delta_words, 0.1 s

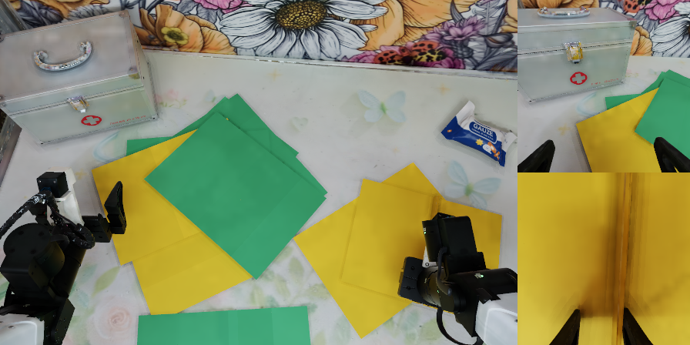R 279 754 118, 6 97 22, 96 0 -27, 38. L -292 664 261, 5 31 95, 100 -3 -4, 94. Camera 772, 0 92 40, 100 0 0

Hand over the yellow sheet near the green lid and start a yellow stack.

R down 5 near 8 tipnear 2 close 26
